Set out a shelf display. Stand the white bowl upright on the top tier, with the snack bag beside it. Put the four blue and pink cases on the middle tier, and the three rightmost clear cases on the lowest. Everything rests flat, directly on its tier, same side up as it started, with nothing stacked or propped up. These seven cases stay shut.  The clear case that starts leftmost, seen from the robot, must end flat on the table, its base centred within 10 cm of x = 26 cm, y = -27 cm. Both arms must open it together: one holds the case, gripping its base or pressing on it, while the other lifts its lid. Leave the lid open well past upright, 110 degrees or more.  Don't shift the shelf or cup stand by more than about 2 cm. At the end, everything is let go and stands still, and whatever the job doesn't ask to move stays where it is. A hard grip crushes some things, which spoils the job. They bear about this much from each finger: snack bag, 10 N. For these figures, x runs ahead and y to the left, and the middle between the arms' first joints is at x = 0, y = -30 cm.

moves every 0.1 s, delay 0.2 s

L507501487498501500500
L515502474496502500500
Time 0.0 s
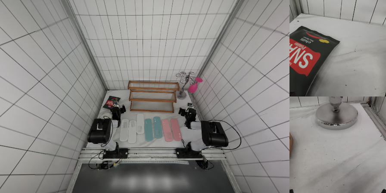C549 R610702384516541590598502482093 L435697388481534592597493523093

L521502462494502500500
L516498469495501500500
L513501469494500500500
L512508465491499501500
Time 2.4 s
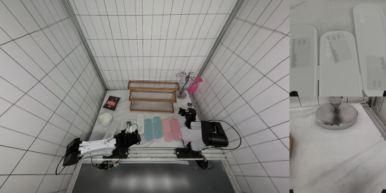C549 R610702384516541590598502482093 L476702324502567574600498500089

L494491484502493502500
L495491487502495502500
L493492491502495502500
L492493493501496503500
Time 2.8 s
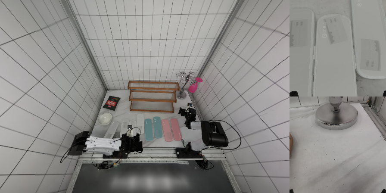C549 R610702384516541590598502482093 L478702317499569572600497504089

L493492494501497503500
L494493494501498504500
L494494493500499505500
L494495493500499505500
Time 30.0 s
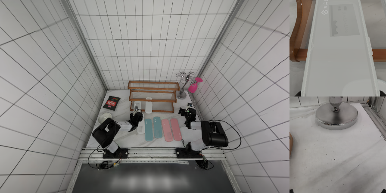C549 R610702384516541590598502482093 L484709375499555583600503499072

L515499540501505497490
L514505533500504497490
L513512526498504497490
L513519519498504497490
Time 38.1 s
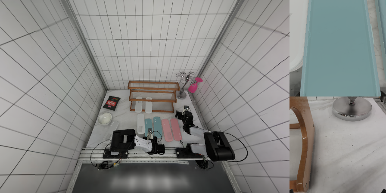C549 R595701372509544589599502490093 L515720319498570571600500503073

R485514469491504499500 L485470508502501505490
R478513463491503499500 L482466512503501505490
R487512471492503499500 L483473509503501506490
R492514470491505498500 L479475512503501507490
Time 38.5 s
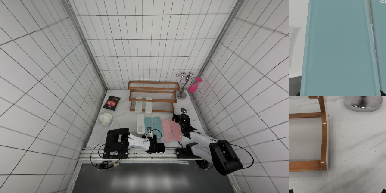C549 R585701364505547588600502493093 L514711321500570571600496503073

R491516467491506498500 L475475516503502507490
R481513463492504498500 L471469520503502506490
R491509472494505498500 L475476515503502507490
R495506474494507497500 L477478514502503507490
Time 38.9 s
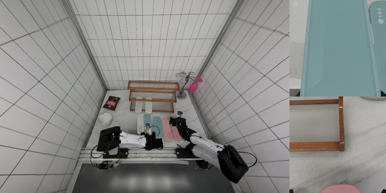C549 R576703355502552585600502497093 L510703325501569572600495503073

R491501475495507498500 L475480516502504508490
R480498470496505499500 L470475520502503507490
R491500478497506498500 L477479514501503506490
R495502477497508497500 L479481512500504506490
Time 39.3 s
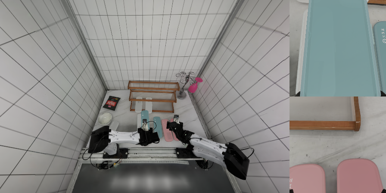C549 R568704346499557582600502499093 L504695332502567574600494503073

R494502475497508497500 L478483512499505508490
R483500470497505497500 L474479516499504507490
R492498479498506498500 L480484510499504506490
R495499480499507498500 L482484510498505506490
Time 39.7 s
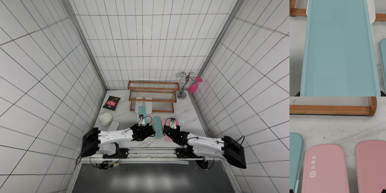C549 R560706337499562578600501501093 L497687338501566575600496502073

R493499478499506497500 L482482511498506506490
R484499472498504496500 L478476516498505504490
R491497480499504497500 L486478511499505503490
R494497481500505497495 L489476511499506502490
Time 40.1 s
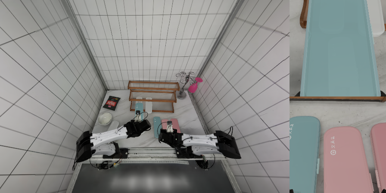C549 R552707329498566575600502501093 L489682343500566575600499501073

R492498478499504496495 L489475513498507502490
R486499474498502495500 L484472516498505501490
R491498480499502496500 L489474512499505500490
R496499483499503496500 L499483504499506500490
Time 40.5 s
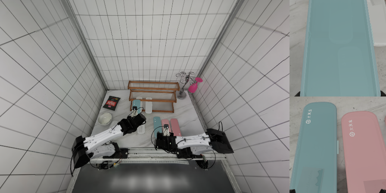C549 R544707321497568574600504501088 L483675348499566575600500501073

R500500485499503495500 L504493498498506501490
R498500485499502494500 L505496497498505501490
R500500488499501494500 L505495498499503500490
R502500491499501494500 L505494499
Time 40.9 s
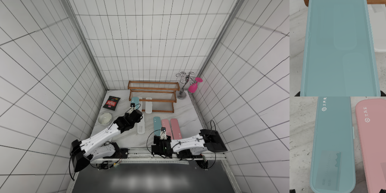C549 R538707316496569572600506500088 L481672349501566575600502498073

R504500493500501493500 L505494499
R504499494500501493500 L505494499
R505499494500501493500 L505494499
R505499494501500493500 L505494499
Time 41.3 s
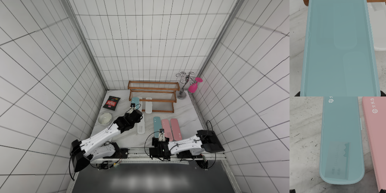C549 R535707313496571571600506500088 L481672349501566575600502497072

R505499495501500493500 L505494499
R507499497501500493500 L504495500
R509499499501501493500 L503497500
R511499500502501493500
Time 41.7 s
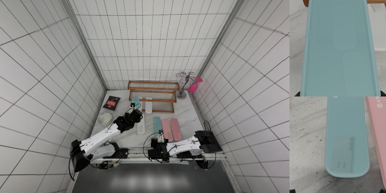C549 R533707311495572570600507500088 L482671349502566575600501497072

R511499501502500492500
R511499501502500492500
R511498501502500492500
R511498501502500492500
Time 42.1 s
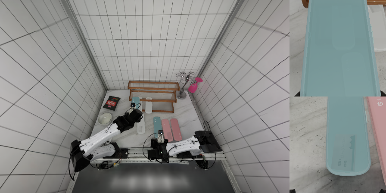C549 R534707310496572570600507500088 L482671349502566575600501496072

R510498501502500493500
R510498501502500493500
R510498502502500493500
R510499501502500493500
R510498501502500493500
R510498502502500493500
R510498502502500493500
R513510500502499490500 L501501515
R516522499503498488500 L501502530
R518529498503498487500 L503502539
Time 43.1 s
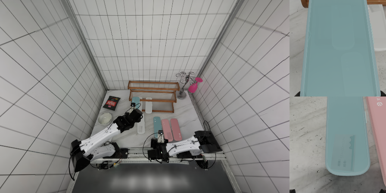C549 R534707310496572570600506500088 L483671350502567574600501496072

R517530500503498489500 L505500544501502498490
R512525502503499493500 L509497545502503497490
R509520503502499495500 L510496545503503496490
R508513510502499496500 L510496546503503496490
